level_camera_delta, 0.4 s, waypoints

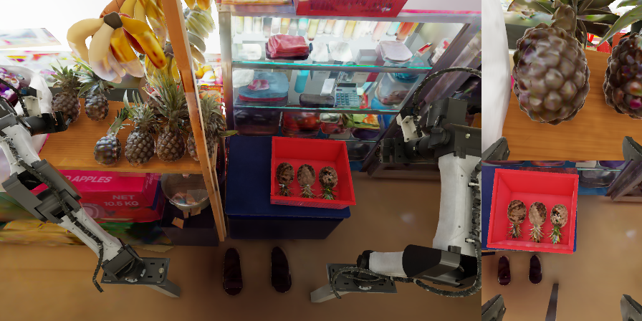R 440 616 424, 1 87 49, 100 -1 0, 93. L -642 676 613, 2 59 81, 99 -9 4, 92. Camera 1555, 0 84 55, 100 0 0

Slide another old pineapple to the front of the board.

R500500500 L483500520505496502501
